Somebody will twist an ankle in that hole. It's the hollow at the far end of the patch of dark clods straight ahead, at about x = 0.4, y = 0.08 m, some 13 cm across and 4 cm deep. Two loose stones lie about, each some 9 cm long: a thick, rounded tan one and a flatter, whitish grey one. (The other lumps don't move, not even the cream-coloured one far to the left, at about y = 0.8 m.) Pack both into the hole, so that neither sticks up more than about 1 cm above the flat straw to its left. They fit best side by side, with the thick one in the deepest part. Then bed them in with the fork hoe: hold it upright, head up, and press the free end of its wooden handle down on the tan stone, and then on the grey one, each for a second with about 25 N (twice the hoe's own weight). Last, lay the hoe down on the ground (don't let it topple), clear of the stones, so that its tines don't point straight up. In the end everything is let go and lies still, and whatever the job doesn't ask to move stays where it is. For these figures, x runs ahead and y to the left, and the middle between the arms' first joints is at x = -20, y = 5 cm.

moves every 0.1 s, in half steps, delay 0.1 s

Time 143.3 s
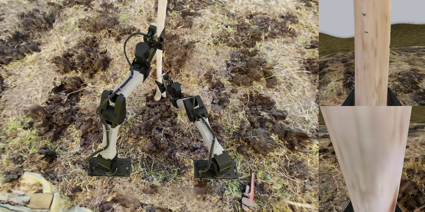C560 R493751449433503574574507567034 L502644450541467585591509460037

R537540497494504491490 L517502511
R538542499496504490490 L520504511
R540540500496504490490 L523504509499500496490
R535538499496504490490 L521502507
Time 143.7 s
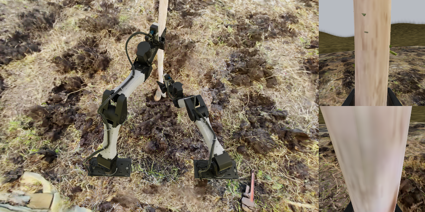C560 R495752448433504574574507567034 L504645452540468586591508460037

R530534499497506491490 L516496504
R527532502497506491490 L513496501
R525532503497506491490 L511496500
R523532503497506491490 L510496501
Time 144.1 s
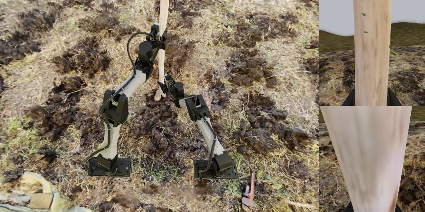C560 R496753448432505573574508567034 L505645452540469586592507461037

R523532503497506491490 L510496501
R523530503499506493490 L510496501
R523530503499506493490 L510496501
R523532503497506491490 L510496501
R521532502497506491490 L508496500
R518532502497506491490 L506496500
R516532499497506491490
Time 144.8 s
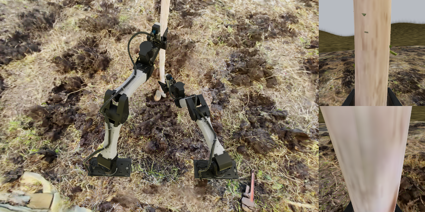C560 R498753448433505574574507567034 L506645452540469586591507460037

R514530500499506493490
R513530499497506491490
R513532499497506491490
R513532499497506491490
R513532499497506491490
R513532499497506491490
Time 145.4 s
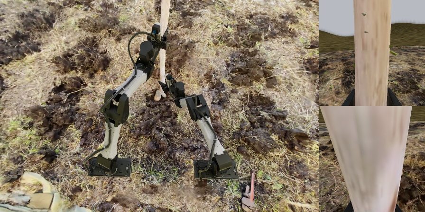C560 R498753449433505574574507567034 L506645452540468586591507460037

R513530499497506491490
R513530499497506491490
R513526499499506493490
R511526500499506493490 L500496497
R511526500499506493490 L499496499
R511526500499506493490 L499496499
R511526500499506493490 L499496499
R511526500499504493490 L499496499
R513534499499506493490 L501504499
R514540497499504493490 L503512497
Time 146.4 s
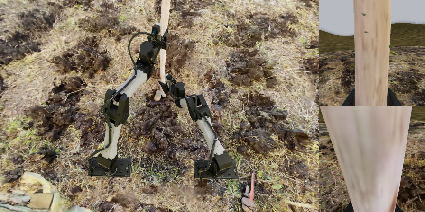C560 R499753449433506574574507567034 L507645453540468586591507460037

R516550496499504493490 L504522499
R517560494497504494490 L504530499
R511568492494504494490 L500540503496498501490
R506578489494502494490 L499552507491498503490
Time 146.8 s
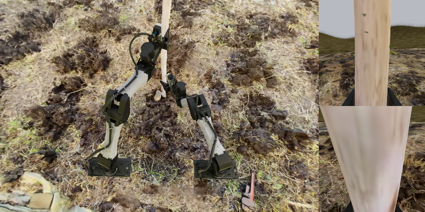C560 R501753450434505575575505566034 L508645452541465584591507459037

R503590486492502494490 L496564510489498503490
R503598483490502493490 L494574514487498504490
R503602480490502493490 L494580514486498503490
R504602482490502493490 L494580514486498503490
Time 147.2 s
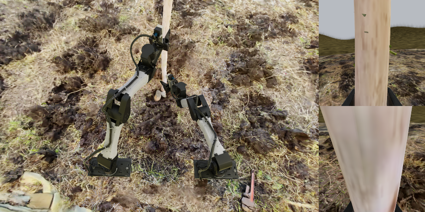C560 R501755450434504575576505565034 L509647452541465584591507459037

R502594482490502493490 L494576514484496504490
R502584482490502493490 L494572514484496504490
R502576482492502491490 L494572514483496506490
R503574483492502491490 L496576516483498506490
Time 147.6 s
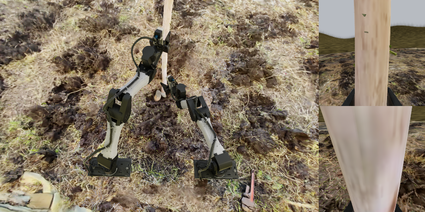C560 R502759450434505575575506565034 L509651453541466585591507459037

R503572483492502491490 L496574516483498506490
R503572483492502491490 L497580517482498507490
R503572483492502491490 L497584520482498507490
R503570483493502493490 L498588521480498508490
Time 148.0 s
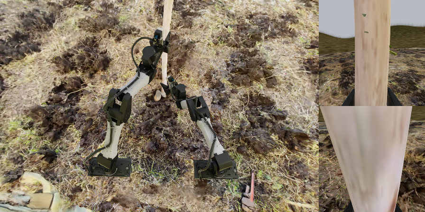C560 R502759450434506575575507565034 L509652453541466585591506459037

R503568483493502493490 L498590521480498508490
R502566484493502493490 L501592521479498510490
R503564486493502493490 L501590521479498510490
R501558487494502491490 L501586518482498510490
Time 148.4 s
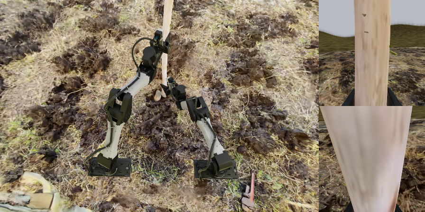C560 R502762449434507575575507565034 L509654454541467585591506459037

R503554489496502493490 L500582517482498510490
R501550490496502493490 L500580517482498510490
R501550490496502493490 L500580517482498510490
R501550490496502493490 L500580517482498510490
R501550490496502493490 L501578516482498510490
R501550490496502493490 L501580516482498510490
R501548490497502491490 L500576514482498510490
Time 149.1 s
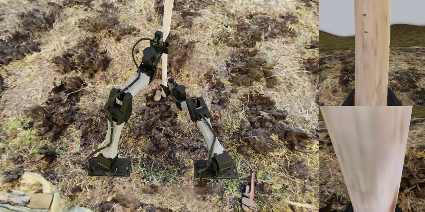C560 R502763449434507575575508566034 L509655454541468586591506459037

R501544490497502491490 L500574514483498508490
R503540492497502491490 L499570513484498510490
R503540492497502491490 L499570513483498508490
R501546490497502491490 L500570511483498508490
R503552489494502491490 L500570511483498508490
R504556487494502491490 L499570513483498508490
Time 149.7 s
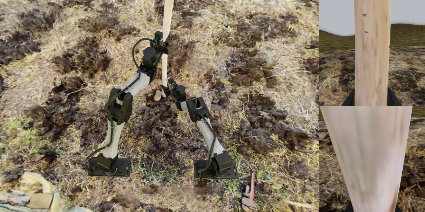C560 R502763449434507575575508566034 L509656455540468586591505459037

R504562484493502490490 L499570513483498508490
R504562484493502490490 L500570511483498508490
R504562484492502491490 L500570511483498508490
R504562484493502490490 L499570513483498508490
R504562484493502490490 L499570513483498508490
R504562484493502490490 L500570511483498508490
R504562484493502490490 L499570513483498508490
R504562484493502490490 L499570513483498508490
R504562484493502490490 L500570511484498510490
R504562484493502490490 L500570511484498510490
R504562484493502490490 L499570513483498508490
R504562484493502490490 L500570511483498508490
R504562484493502490490 L500570511484498510490
R504562484493502490490 L500570511484498510490
R504558484493502490490 L501588518480498511490
R503554486494502491490 L503602523476498513490
R503552486494502491490 L506612525474498514490
R504550487494502491490 L507616527474498514490
R503550489494502491490 L506614525474498514490
R504552487494502491490 L506614525474498514490
R504552487494502491490 L504606524476498513490
R503552486494502491490 L504598521477498511490
R503552486494502491490 L503594520479498513490
R504554487494502491490 L501588518480498511490
R503554486494502491490 L501584516480498511490
R503554486494502491490 L500578514482498510490
R504554487494502491490 L500574514482498510490
R503554486494502491490 L500574514482498510490
R503554486494502491490 L500574514482498510490
R503554486494502491490 L500574514482498510490
R503554486494502491490 L500574514482498510490
R503554486494502491490 L500572514483498508490
R503554486494502491490 L500572511484498510490
R503554486494502491490 L500570511484498510490
R503554486494502491490 L500570511484498510490
R503554486494502491490 L500570511484498510490
R503554486494502491490 L501570513484498510490
R503554486494502491490 L500566511484498510490
R503554486494502491490 L499562510486498508490
R503554486494502491490 L499562510486498508490
R503554486494502491490 L499562510486498508490
R503554486494502491490 L499562510486498508490
R503554486494502491490 L499562510486498508490
R504554487494504491490 L500560511486500508490
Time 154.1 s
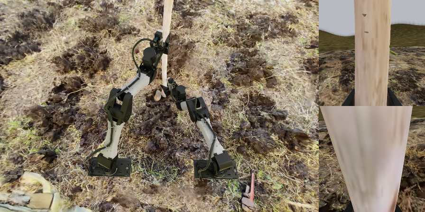C560 R502763449434507574575508566034 L509656454540468586591505459037

R504554487493504493490 L503558511486500508490
R504554487493504493490 L504556513486500508490
R506554489493504493490 L506558514486500508490
R504554487493504493490 L506556514486500508490
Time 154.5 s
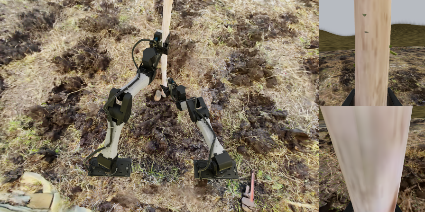C560 R502763448434507574575507566034 L509656454540468586591505460037

R504554487493504493490 L506556514486500508490
R504554487493504493490 L506556514489500508490
R504554487493504493490 L506556514489500508490
R504554487493504493490 L506558514486500508490
R504554487493504493490 L506558514486500508490
R504554487493504493490 L506556514486500508490
R504554487493504493490 L506556514486500508490
R504554487493504493490 L506556514489500508490
R504554487493504493490 L506556514489500508490
R504554487493504493490 L506558514486500508490
R506554489493504493490 L506558514486500508490
R504554487493504493490 L506556514486500508490
R504554487493504493490 L506556514487500510490
R504554487493504493490 L506556514489500508490
R504554487493504493490 L506556514487500507490
R504554487493504493490 L506558514486500508490
R504554487493504493490 L506556514486500508490
R504554487493504493490 L506556514487500510490
R504554487493504493490 L506556514489500508490
R504554487493504493490 L506556514487500507490
R504556487493504493490 L508574520483500511490
R504556487492504491490 L510588524480500511490
R506558486492504491490 L511598528479500513490
R506558486492504491490 L513608530477500514490
R506558486492504491490 L513606530477500514490
R506558486492504491490 L513606530477500514490
R506558486492504491490 L511606528477500514490
R506558486492504491490 L511598526479500513490
R506558486492504491490 L510592524480500511490
R506558486492504491490 L510588524480500511490
R506558486492504491490 L508582523483500511490
R506558486492504491490 L508576520483500511490
R506558486492504491490 L507570518484500510490
R506558486492504491490 L507572518484500510490
R506558486492504491490 L507572518484500510490
R506558486492504491490 L507572518484500510490
R506558486492504491490 L507572518484500510490
R506558486492504491490 L507572518484500510490
R506558486492504491490 L507570518484500510490
R506558486492504491490 L508568517484500510490
R506558486492504491490 L506566517486500508490
R506558486492504491490 L506566517486500508490
R506558486492504491490 L508566517486500508490
R506558486492504491490 L508566517486500508490
R506558486492504491490 L506566517486500508490
R506558486492504491490 L506566517486500508490
R506558486492504491490 L508566517486500508490
R506558486492504491490 L507566518486500508490
R506558486492504491490 L506566517486500508490
R506558486492504491490 L507566516486500508490
R506558486492504491490 L508566517486500508490
R506558486492504491490 L508566517486500508490
R506558486492504491490 L508566517486500508490
R506558486492504491490 L507566518486500508490
R506558486492504491490 L507566518486500508490
R506558486492504491490 L507562516489500508490
R506558486492504491490 L507562516489500508490
R506558486492504491490 L507562516487500507490
R506558486492504491490 L507564516487500507490
R506558486492504491490 L507564516487500507490
R506558486492504491490 L507562516487500507490
R506558486492504491490 L507564516486500508490
R506558486492504491490 L507564516486500508490
R506558486492504491490 L507562516489500508490
R506558486492504491490 L507562516489500508490
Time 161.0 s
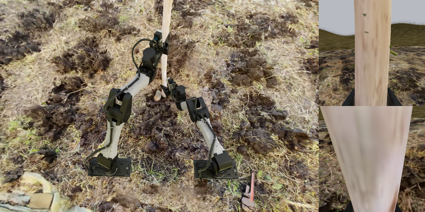C560 R502763448434507574575507566034 L508656454540469586591505460037

R506558486492504491490 L507562516487500507490
R506558486492504491490 L507564516487500507490
R506558486492504491490 L507562516487500507490
R506558486492504491490 L507564516487500507490
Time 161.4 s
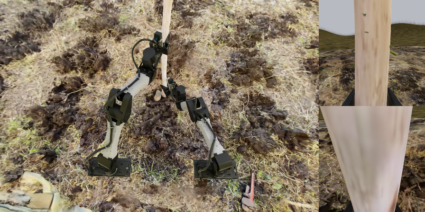C560 R502763448434507574575507566034 L508656454540469586591505460037

R506558486492504491490 L507564516486500508490
R506558486492504491490 L507564516486500508490
R506558486492504491490 L507562516489500508490
R506558486492504491490 L507562516489500508490
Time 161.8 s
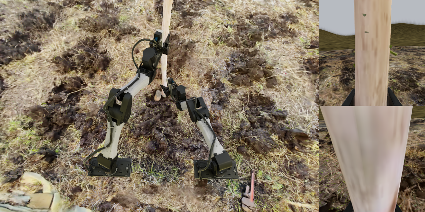C560 R502763448434507574575507566034 L508656454540469586591505460037

R504540490494504494490 L506536509491500506490
R503522494497504494490 L503510503496500504490
R500504497500502497490 L501486496501502501490
R499488501501502499490 L500460492506502500490
R497470506506502500490 L499438484510502496490
R496452510507500501490 L499412479514502494490
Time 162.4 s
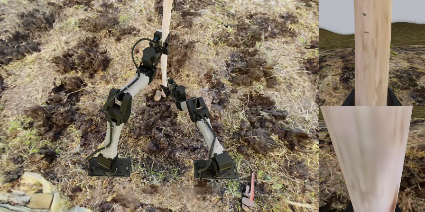C560 R502763448434507574575507566034 L508656454540470587591505460037

R496436513510500501490 L496386473520502492490
R493418516513500504490 L495362466526502489490
R493420516513500504490 L493364465528502489490
R493424516513500504490 L492366463530502487490
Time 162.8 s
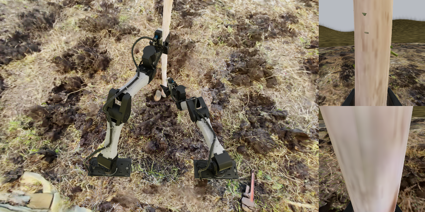C560 R502763449434508574575508566034 L509656454540473588591504459037

R493412516513498504490 L493354462530502487490
R493412516513498504490 L493354462530502487490
R493412516514498503490 L492354460533502487490
R491412517516498504490 L490354459534502486490
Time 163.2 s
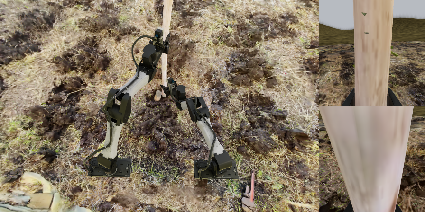C560 R502763448434509574575508566034 L509656455540475588591504459037

R491412517516498504490 L492354460534502486490
R491412517516498504490 L492354460534502486490
R491412517516498504490 L490354459534502486490
R491412517516498504490 L490354459534502486490
R491412517516500504490 L492354460534502486490
R491414517516498504490 L490354459534502486490
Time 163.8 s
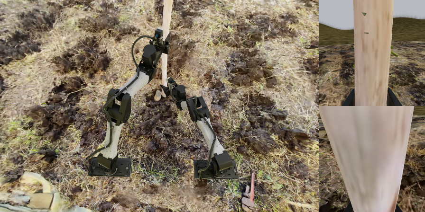C560 R502763448434510574575508566034 L509656455540475588591504459037

R493416518516498504490 L490356459534502486490
R490416518517498506490 L490356459534502486490
R491416520517500506490 L492356458534502486490
R493416518517498506490 L490356459535502487490
R500500500500500500490 L500500500500500500490
hold
R500496500 L500492497
R499494501 L500492497
R499470507506500503490 L497464494506500497490
R496444513511500503490 L494436489510500496490
R493420518516500504490 L492408483514500494490
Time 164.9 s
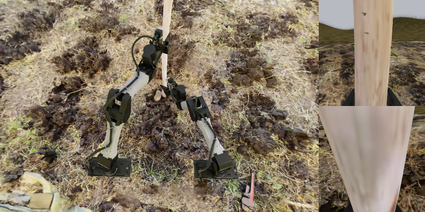C560 R502764448434510574575508566034 L509656455540476588591504459037

R491396523520500506490 L490382479518500490490
R491398523520500506490 L490384476521500490490
R491400523520500506490 L490386476524500490490
R493398524520500506490 L489386474524500490490
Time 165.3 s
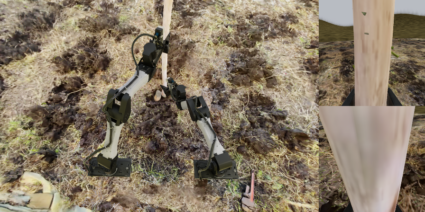C560 R502764448434511574575509566034 L509656455540480589591504459037

R493398524520500506490 L489386474526500489490
R491398525521500507490 L489386474526500489490
R491398525521500507490 L490386473526500489490
R491398525521500507490 L489386474526500489490
R491398525521500507490 L489386474526500489490
R491398525521500507490 L490386473526500489490
R493400524520500506490 L490386473526500489490
R493402524520500506490 L489386474526500489490
R491406523520500506490 L490386473526500489490
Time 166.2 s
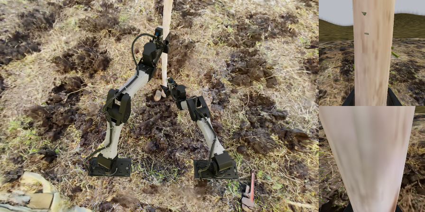C560 R502763448434512574575509566034 L509656455540480589591504460037

R494406523520500506490 L490386473526502489490
R494408523520500506490 L490386473526502489490
R493408521520500506490 L492388474526502489490
R493408521520500506490 L490386473526502489490
R493408521520500506490 L490388473526502489490
R494408523520500506490 L490388473526500489490
R491408520520500506490 L490382473524502490490
R490412515517500506490 L489376474526502492490
R490416513516502504490 L487372473526502492490
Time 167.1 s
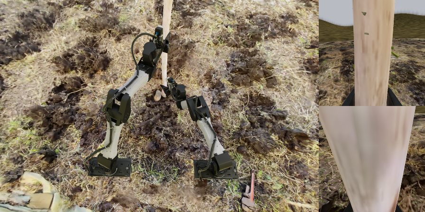C560 R502762448434511574575509566034 L509655455540480589591504460037

R490424510514502503490 L487374473526502492490
R489434506513502504490 L485374473524502493490
R487438504511502503490 L485374473525502494490
R489444506511502503490 L485378473525504494490
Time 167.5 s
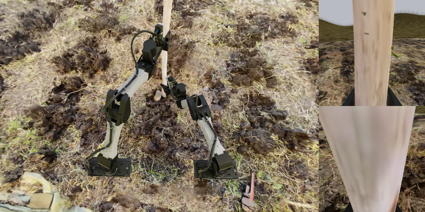C560 R501759448434511574575509566034 L509652455540480589591504460037

R491450506513504501490 L486378472527504493490
R493454504513504501490 L487376470527504493490
R493456504511504500490 L487378470527504493490
R493460504511504500490 L487374470528504495490
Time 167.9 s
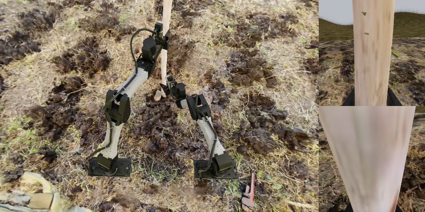C560 R500758447434512574575510566034 L508651455540481590591504460037

R494462503511504500490 L487372470528506495490
R496466504511504500490 L487372470528506495490
R497472506510504499490 L487378470528504495490
R500476506510504499490 L487384470528504492490
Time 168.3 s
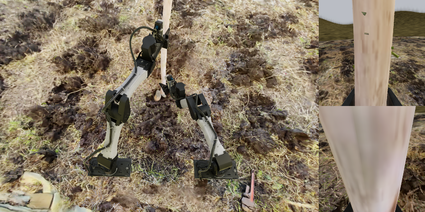C560 R500755447434511574575511565034 L508648455541482589591505459037

R500480506510502499490 L487386470528504492490
R500480506510502499490 L487388470528504492490
R500480506510502499490 L487388470528504492490
R499480504510502499490 L487388470528504492490
R499480504510502499490 L487388470527504493490
R499482504510502499490 L487388470527504493490
R500482503510502499490 L486392472527502493490
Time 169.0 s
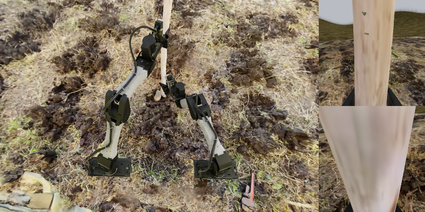C560 R500754447435511575576510564034 L509647455542481589591505458037

R499486501509500497490 L485394473527502493490
R497488500509500497490 L483398474526500492490
R497488500509500497490 L483398474526500492490
R499518493501500496490 L483398474526500492490
R503548486496500493490 L483398474526500492490
R503548486496500493490 L483398474526500492490
R503546486496500493490 L485400476524500493490
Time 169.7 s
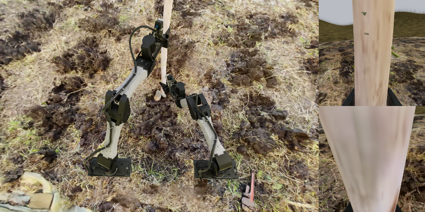C560 R500754448435510575576510564034 L509647455543481588590505457037

R502546484496500493490 L485402476524500493490
R499554482493498493490 L482412479521498493490
R497564477492496491490 L480422483520496492490
R494538483497494494540 L479426484518496493490
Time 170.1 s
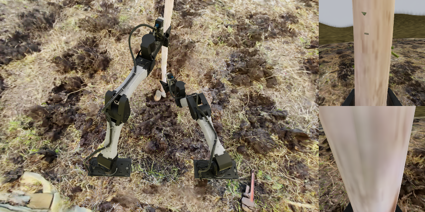C560 R501751449437509577578509562034 L510644454545479587589506455037

R490506490506494497540 L479426484518496493490
R492510489503494497540 L479426484518496493490
R492538486492494500520 L480426483517496489490
R494572480483494500514 L485426482516498487490
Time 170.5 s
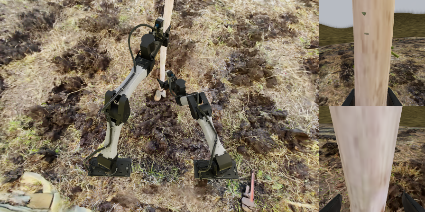C560 R500742450437501578578501563082 L509644454544479587590509457037

R494592477479494498505 L487432482516500487490
R503592469479494498500 L490436482513502487490
R510590462479494498500 L490442482511502489490
R524590442477494500500 L492444483511502489490
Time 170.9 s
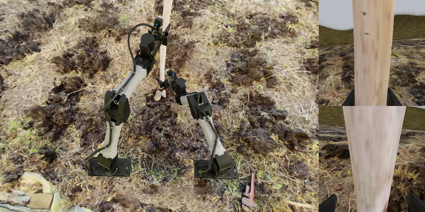C560 R500740450437500578578500563091 L508642454543477587590509458037

R540590430476494498500 L492446483510502490490
R549592424473494498500 L492446483510502490490
R556590423473494498500 L492444483511502489490
R570592425469490494500 L492446483510502490490
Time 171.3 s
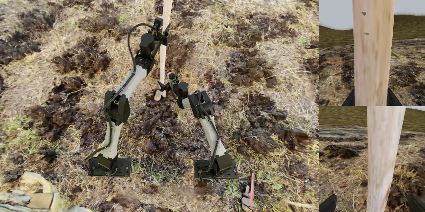C560 R505738441437498578578499563091 L508642454543477587590509458037

R574594424465486490500 L492446483510502490490
R578592425462482484500 L492446483510502490490
R573588425459478481500 L492444483511502489490
R554588432462478484500 L492446483510502490490
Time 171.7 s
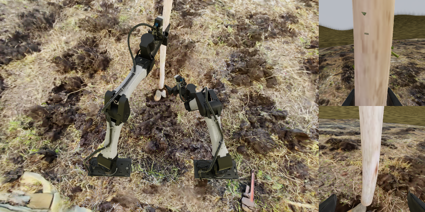C560 R516739435436508577577499564091 L508642454543477587590509458037

R544586434466476486500 L492448483510502490490
R536592434465478487500 L492454486509502492490
R534596435463480488500 L492458486509502492490
R531588441466482491500 L493456484509502492490
